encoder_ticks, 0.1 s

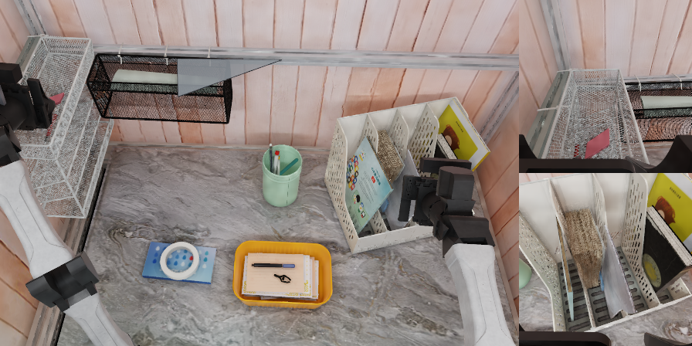R joints -1 72 72 -41 1 1, 342 -314 239, 76 -3 -65, -4 -100 0, 74. L joints 35 114 148 -55 36 14, 447 508 434, 96 -5 -28, -5 -100 -2, 49. Camera -192 26 1134, 57 2 -82, 4 -100 0
2035,2873,2872,1586,2056,2054,74,2447,3340,3736,1420,2458,2205,49

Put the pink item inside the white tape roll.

2035,2873,2872,1586,2056,2054,74,2448,3336,3713,1440,2451,2211,49
